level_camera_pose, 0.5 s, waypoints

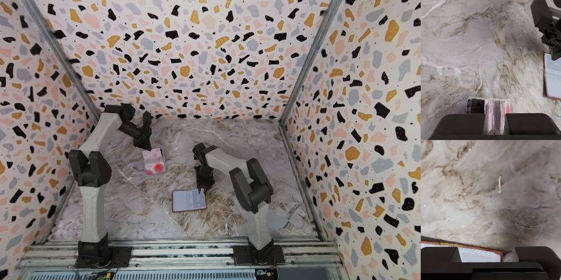R -21 848 382, -21 98 -5, 97 22 13, 21. L -283 745 554, 66 75 1, 29 -24 -93, 0. Camera 870, 2 77 64, 100 -2 0
R495712346479598495597522513021 L429686388566575501529476407000

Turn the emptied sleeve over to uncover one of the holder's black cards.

R489711346462592493591539513022
